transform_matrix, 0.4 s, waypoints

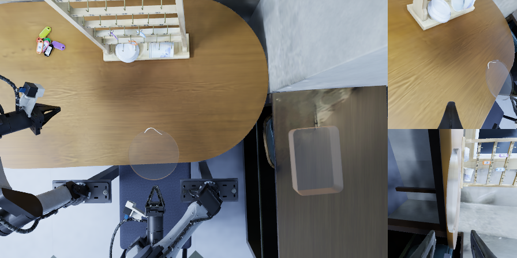R 10 -37 14, 99 0 -15, 15 -1 99, 44. L 290 251 151, 30 -67 -68, -58 -69 43, 0. Camera 241 -169 1104, -2 -1 -100, -1 -100 1
right matrix: -0.001 0.148 0.989 0.010 1.000 -0.006 0.002 -0.037 0.006 0.989 -0.148 0.014; gripper: 0.044
left matrix: 0.759 -0.578 0.298 0.290 -0.261 -0.691 -0.675 0.251 0.596 0.434 -0.675 0.151; gripper: 0.000

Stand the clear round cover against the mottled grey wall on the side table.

right matrix: 0.008 0.135 0.991 0.062 1.000 0.001 -0.008 -0.034 -0.003 0.991 -0.135 0.012
left matrix: 0.759 -0.579 0.299 0.290 -0.261 -0.690 -0.675 0.251 0.597 0.434 -0.675 0.151
